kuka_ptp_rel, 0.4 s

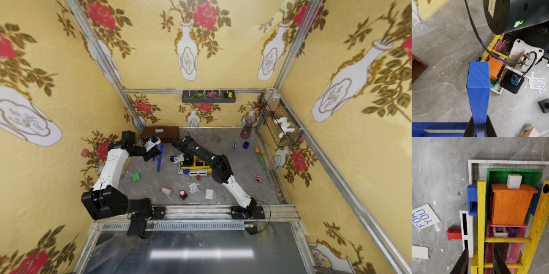R joints 53 139 137 -89 -1 -39, 281 66 119, 0 1 -100, 100 3 0, 27. L joints 11 78 74 -67 43 61, 291 245 248, 37 -63 -68, -85 -53 3, 10. Camera -134 -53 893, 65 0 -76, 0 -100 -1

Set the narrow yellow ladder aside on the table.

R: PTP_REL {A1 -0.01, A2 -0.06, A3 -0.10, A4 0.07, A5 0.00, A6 0.00}
R: GRIP(25.7)
L: PTP_REL {A1 -0.03, A2 0.13, A3 -0.02, A4 0.08, A5 -0.01, A6 0.11}
L: GRIP(0.0)
